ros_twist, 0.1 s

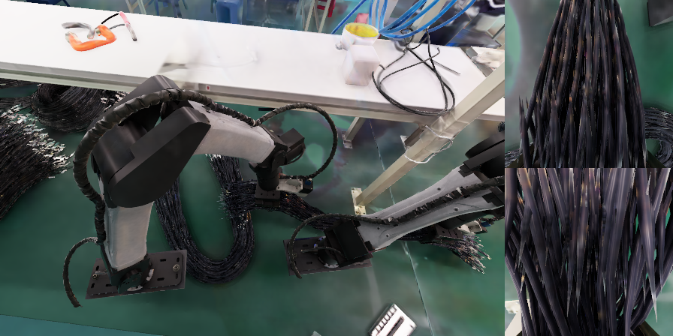R 42 -555 109, -5 0 -100, -97 25 4, 66. L 171 -113 142, -8 -18 -98, -97 24 3, 71. Camera -80 -1 706, 54 -10 -84, -11 -99 5

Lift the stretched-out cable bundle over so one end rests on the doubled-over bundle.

right_twist: {linear: {x: 0.027, y: 0.136, z: 0.006}, angular: {x: 0.03, y: -0.03, z: -0.05}}
right_gripper: {position: 0.025}
left_twist: {linear: {x: 0.046, y: 0.161, z: 0.005}, angular: {x: 0.05, y: -0.01, z: 0.02}}
left_gripper: {position: 0.030}
